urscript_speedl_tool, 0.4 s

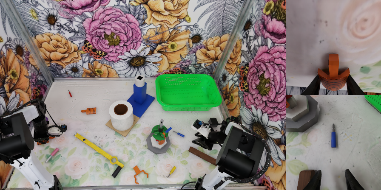R 277 831 413, -59 74 34, 52 2 85, 41. L -526 860 424, -24 97 -9, 31 -1 -95, 43. Camera 876, 0 76 65, 100 0 0

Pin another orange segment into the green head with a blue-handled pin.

speedl(in_tool([0.000, -0.003, 0.003, 0.01, 0.00, 0.00]), a=5) # right
rq_move(142) # right
speedl(in_tool([0.000, 0.000, 0.000, 0.00, 0.00, 0.00]), a=5) # left
rq_move(255) # left
